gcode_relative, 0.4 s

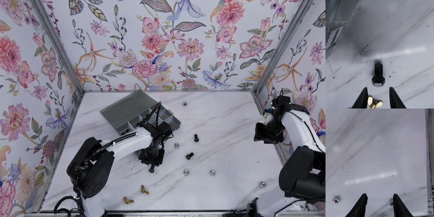R 303 -396 138, 13 0 -99, -26 -97 -3, 40. L 233 93 58, -3 3 -100, -20 -98 -2, 33. Camera -124 40 870, 64 0 -76, -1 -100 -1

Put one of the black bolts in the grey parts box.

T1 G91 G1 X0.0 Y0.0 Z0.0 A0.0 B0.0 C0.0 S39.9
T2 G91 G1 X-0.2 Y-0.3 Z0.0 A-0.2 B0.1 C0.0 S33.7
